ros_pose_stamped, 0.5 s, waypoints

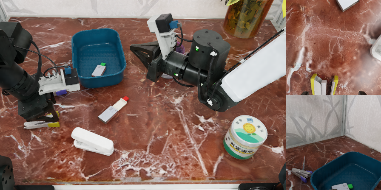R 312 29 189, 53 85 -1, 85 -53 -1, 0. L 210 238 72, 12 -32 -94, -95 -32 -2, 52. Camera -164 24 571, 65 -2 -76, -1 -100 2
right_pose: {position: {x: 0.3124, y: 0.0290, z: 0.1888}, orientation: {x: -0.622, y: -0.341, z: -0.616, w: 0.344}}
right_gripper: {position: 0.0000}
left_pose: {position: {x: 0.2099, y: 0.2381, z: 0.0717}, orientation: {x: 0.800, y: -0.575, z: 0.145, w: 0.093}}
left_gripper: {position: 0.0520}

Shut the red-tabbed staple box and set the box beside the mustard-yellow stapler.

right_pose: {position: {x: 0.3102, y: 0.0296, z: 0.1886}, orientation: {x: -0.624, y: -0.350, z: -0.607, w: 0.345}}
left_pose: {position: {x: 0.2149, y: 0.1655, z: 0.0737}, orientation: {x: 0.884, y: -0.438, z: 0.148, w: 0.075}}
left_gripper: {position: 0.0469}
